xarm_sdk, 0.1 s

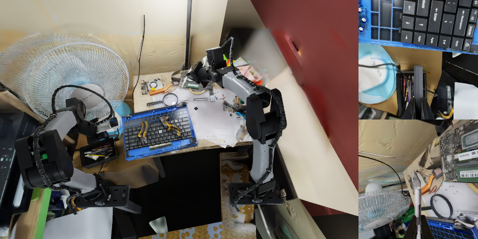R 503 -59 138, 46 65 -60, -25 -55 -79, 7. L 252 323 39, 12 -31 -94, -96 -29 -3, 10. Camera -122 -22 888, 47 1 -88, -1 -100 -2
right.set_servo_cartesian([502.6, -58.7, 138.4, -127.2, -5.2, -31.4])
right.set_gripper_position(65)
left.set_servo_cartesian([251.6, 322.8, 39.2, -178.4, -19.6, -73.6])
left.set_gripper_position(93)

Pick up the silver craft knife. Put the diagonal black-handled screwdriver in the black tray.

right.set_servo_cartesian([492.9, -20.1, 186.2, -116.9, -3.9, -30.5])
right.set_gripper_position(8)
left.set_servo_cartesian([243.6, 342.8, 27.7, -174.6, -19.9, -76.0])
left.set_gripper_position(32)
